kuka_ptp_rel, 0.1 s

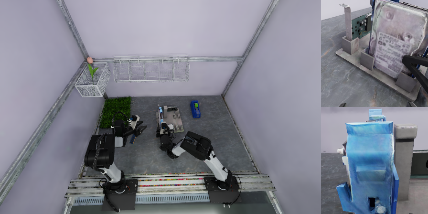R joints 58 134 59 73 52 3, 382 47 81, 100 9 -1, 9 -100 -3, 50. L joints 2 97 30 43 53 12, 369 185 104, 58 -78 -25, -78 -62 13, 53. Camera -110 73 889, 63 -2 -77, -3 -100 0

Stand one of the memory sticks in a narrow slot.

R: PTP_REL {A1 0.85, A2 -1.04, A3 -1.23, A4 -0.37, A5 0.45, A6 0.39}
R: GRIP(50.4)
L: PTP_REL {A1 -0.17, A2 -0.75, A3 0.56, A4 -2.80, A5 -1.47, A6 0.10}
L: GRIP(52.5)
